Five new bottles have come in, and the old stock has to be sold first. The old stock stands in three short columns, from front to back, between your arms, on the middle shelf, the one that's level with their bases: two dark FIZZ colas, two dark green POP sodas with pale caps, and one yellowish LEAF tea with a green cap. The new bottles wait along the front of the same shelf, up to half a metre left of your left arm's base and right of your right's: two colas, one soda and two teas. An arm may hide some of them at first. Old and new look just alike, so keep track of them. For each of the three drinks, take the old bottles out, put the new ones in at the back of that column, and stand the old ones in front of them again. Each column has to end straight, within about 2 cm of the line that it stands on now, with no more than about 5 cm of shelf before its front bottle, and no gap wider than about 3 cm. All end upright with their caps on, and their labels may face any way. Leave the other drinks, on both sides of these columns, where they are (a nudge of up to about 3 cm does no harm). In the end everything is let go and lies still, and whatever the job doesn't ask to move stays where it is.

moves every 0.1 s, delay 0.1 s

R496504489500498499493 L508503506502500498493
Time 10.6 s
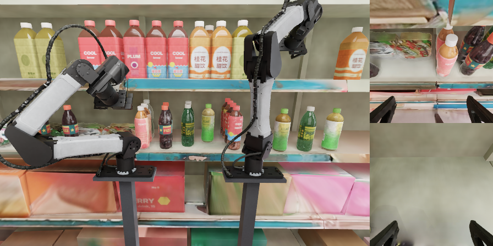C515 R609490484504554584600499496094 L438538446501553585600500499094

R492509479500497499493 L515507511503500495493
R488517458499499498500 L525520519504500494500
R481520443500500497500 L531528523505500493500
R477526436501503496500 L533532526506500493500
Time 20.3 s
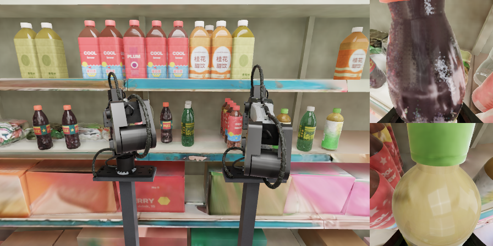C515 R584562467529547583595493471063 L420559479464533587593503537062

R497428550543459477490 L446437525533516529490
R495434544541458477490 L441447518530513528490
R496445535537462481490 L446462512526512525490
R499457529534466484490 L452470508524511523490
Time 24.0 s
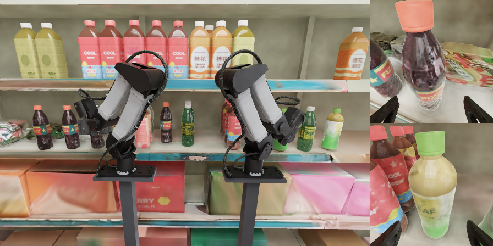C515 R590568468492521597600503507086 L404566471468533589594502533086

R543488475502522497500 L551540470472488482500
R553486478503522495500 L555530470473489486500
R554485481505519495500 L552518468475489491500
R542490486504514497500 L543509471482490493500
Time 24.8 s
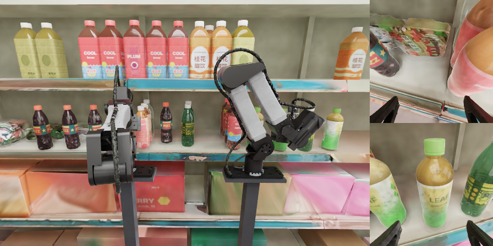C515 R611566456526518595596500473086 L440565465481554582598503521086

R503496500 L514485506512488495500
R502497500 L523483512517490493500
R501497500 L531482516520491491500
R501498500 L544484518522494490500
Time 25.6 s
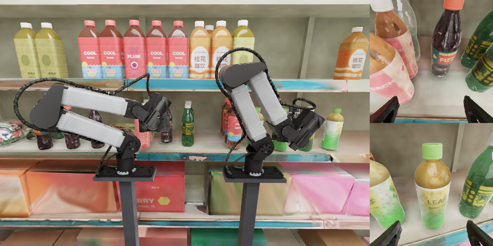C515 R612566456526517595596501474086 L474564471501537593600495501086

L527481527519501497500
L516484525517500498500
L508487522514499499500
L500495517509497500500
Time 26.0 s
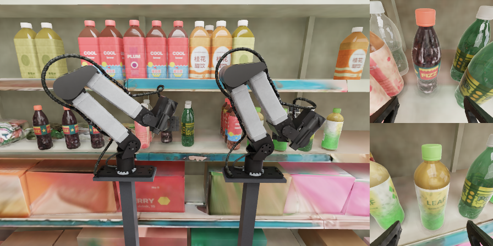C515 R612565456526517595596500474086 L482562479502525597600497498086

L495502511505496501500
L494502506504497500500
L494504502502498501500
L495503500
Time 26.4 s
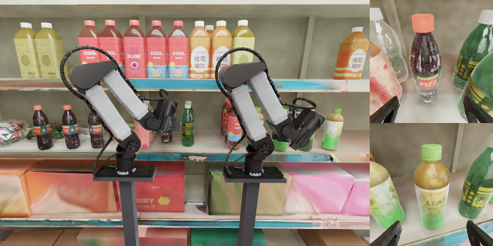C515 R612565456526517595596500474086 L482562482501521598600498500086

L495504499
L494505499
L494506499
L494506499
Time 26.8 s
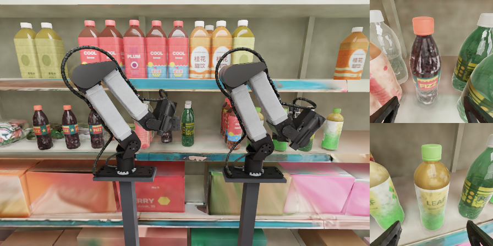C515 R612565456526517595596500474086 L482562482500520598600498500086

L496504499
L497502500
L498500500
hold
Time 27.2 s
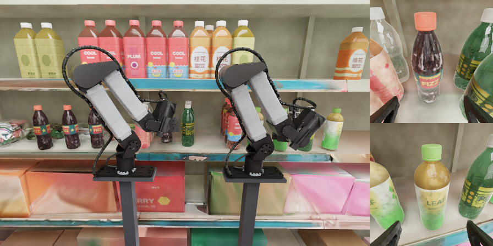C515 R612565456526517595596500474086 L481563482500521598600499500086

hold
hold
R509498506499502499500 L503496506503500498500
R518496511499504497500 L507492512506501496500
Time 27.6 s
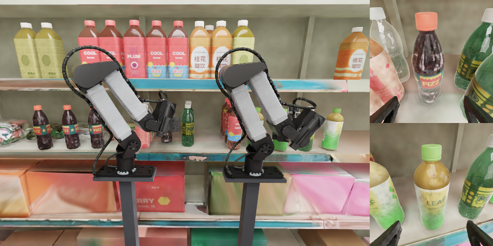C515 R612565456526517595596500473086 L481563482499520598600499501086

R521496518499505496500 L508494519506501496500
R521495523500505495500 L509495522507503496500
R518495526501506494500 L508495529507504496500
R517495527502508494500 L508495534506505496500
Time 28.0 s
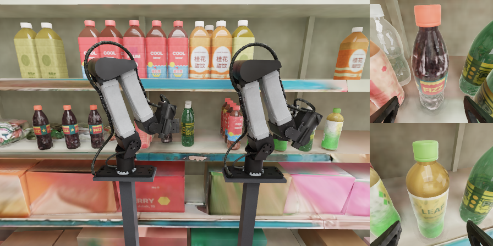C515 R615567463525519595597502475086 L480567488495519598600502504086

R515495528503508495500 L508494537506505496500
R513496529503508495500 L511490538506505495500
R507498524502505497500 L509492531505504496500
R502499520501502497500 L505494523503502497500
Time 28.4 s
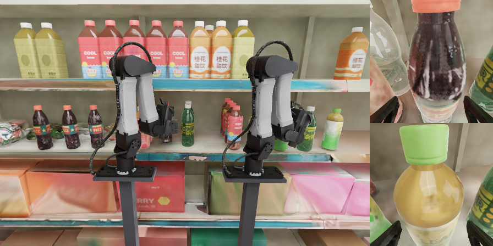C515 R616570473525520595597503474086 L478569498493519598600502507086

R503496511502502497460 L506495514502502497460
R504497506501502497460 L508495509502503497460
R504497502501503498460 L507496506502502498460
R502497502501502498460 L506496505502502498460
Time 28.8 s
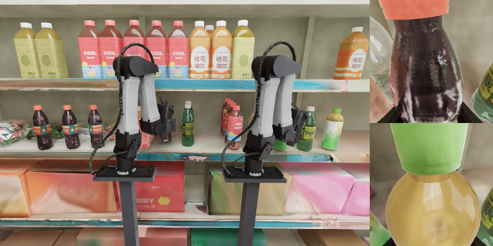C515 R617570475525519595597502474063 L478569501494518598600502506062

R503496502501502498460 L506494506502502498460
R503494503501501497460 L506491507503501497460
R506482503503502494490 L504477508506499494490
R509470503504503492490 L501463509509496491490
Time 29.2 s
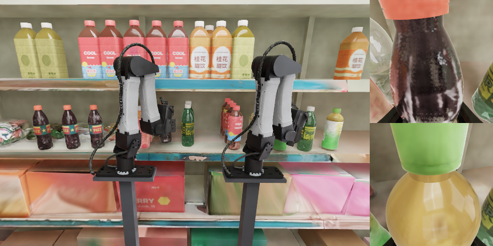C515 R617570476525519595596502474063 L478569501494518598600502506062

R507471498501507494490 L498465494506493492490
R505473493498511495490 L495467479503491492490
R498477486494514497490 L493471463500489492490
R491485480490516500490 L492480451496490493490
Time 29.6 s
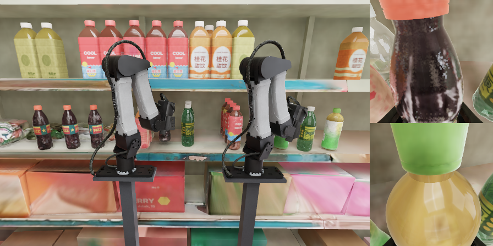C515 R617565474534523591593501465063 L477564495491521597600501509062

R484494471487519503490 L484491448493490496490
R481504466485521506490 L477499448491490498490
R478508461485524507490 L471501452491490500490
R477508458485527507490 L468497455492491501490
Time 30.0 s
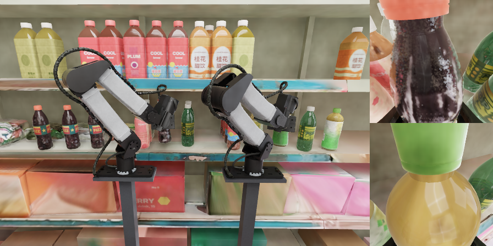C515 R610562466549534581586497449063 L476564478492532594600499509062

R474498462490525506490 L463491459492492501490
R475484465495523504490 L460484461493493500490
R479472473501520503490 L453481466493494503490
R484469478506518503490 L447482469492495506490
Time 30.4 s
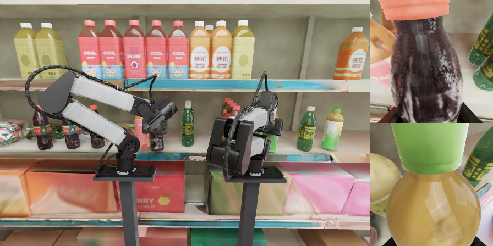C515 R594566459551550570582495444063 L468565465493545589600501508062

R487473482508517504490 L447481479493494506490
R489476484510516505490 L451480487494494505490
R488476485510512505490 L460476500499493504490
R487477486511510506490 L470472510504496503490
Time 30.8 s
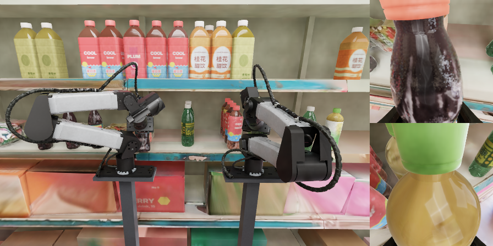C515 R581566456544558569586497448063 L452564460484553583598503518062

R485475489512505506490 L481466518510501503490
R484474492513501506490 L489460526516505502490
R476472498515497507490 L495454534522511505490
R466470505517493508490 L498450539526515507490
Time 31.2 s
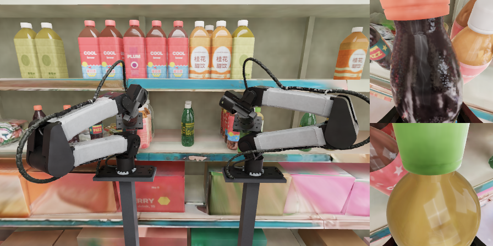C515 R567565453528563573593501463063 L440562463473552581596506528061

R451470514521490505490 L497439545532521512490
R439470521524487503490 L497425549538526516490
R437468533528489501490 L494420552542532521490
R438464542531491503490 L495418553543537526490
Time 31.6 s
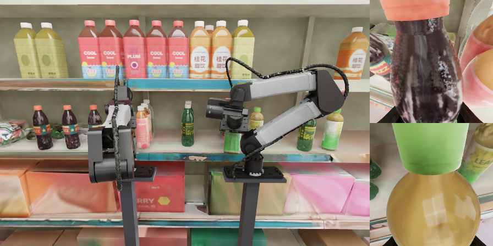C515 R548565455514559580598503480063 L431560471474543587596506526061

R449460549532495504490 L499427549540540525490
R462460552532499502490 L499432544539541525490
R473459553531501503490 L499442537537539521490
R478456552530501505490 L495453531534535518490
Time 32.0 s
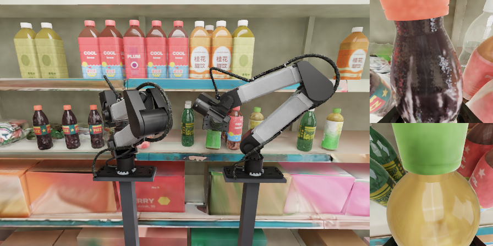C515 R534563468506545589599506490063 L427560481493531595600503506061

R484451552531500507490 L496466524529531515490
R485447551531498510490 L499477518525527512490
R486447553531495510490 L504479512522523510490
R488445555532493510490 L509473508521520511490
